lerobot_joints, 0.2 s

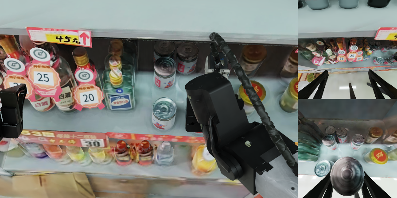R joints 34 60 35 -22 24 22, 280 -103 135, 75 2 -66, 3 -100 1, 52. L joints 41 38 64 -67 35 26, 189 247 306, 84 -2 -54, -3 -100 -1, 93. Camera -34 0 718, 47 2 -88, 5 -100 0
{"right_j1.pos": 34.2, "right_j2.pos": 59.6, "right_j3.pos": 35.3, "right_j4.pos": -22.1, "right_j5.pos": 24.1, "right_j6.pos": 22.4, "right_grip.pos": 56, "left_j1.pos": 41.3, "left_j2.pos": 38.4, "left_j3.pos": 64.3, "left_j4.pos": -66.8, "left_j5.pos": 34.7, "left_j6.pos": 26.4, "left_grip.pos": 100}

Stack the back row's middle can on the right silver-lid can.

{"right_j1.pos": 34.2, "right_j2.pos": 61.5, "right_j3.pos": 35.0, "right_j4.pos": -22.0, "right_j5.pos": 23.6, "right_j6.pos": 22.1, "right_grip.pos": 86, "left_j1.pos": 41.3, "left_j2.pos": 38.4, "left_j3.pos": 64.3, "left_j4.pos": -66.8, "left_j5.pos": 34.7, "left_j6.pos": 26.4, "left_grip.pos": 100}
